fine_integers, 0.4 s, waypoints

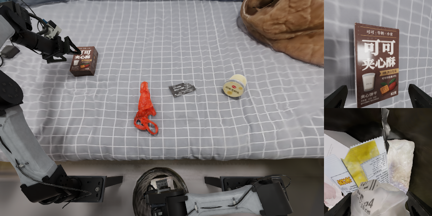R -56 6 97, -2 8 -100, 98 19 -1, 79. L 526 411 646, 38 -32 -87, 7 -92 37, 91. Camera 57 -3 1113, 41 1 -91, 0 -100 -1
-5590,648,9654,-19552,-23737,-689,7889,52620,41107,64570,27227,1989,5160,9067

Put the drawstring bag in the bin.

-5531,400,9628,-19590,-23786,-667,7606,52620,41107,64570,27227,1989,5160,9172
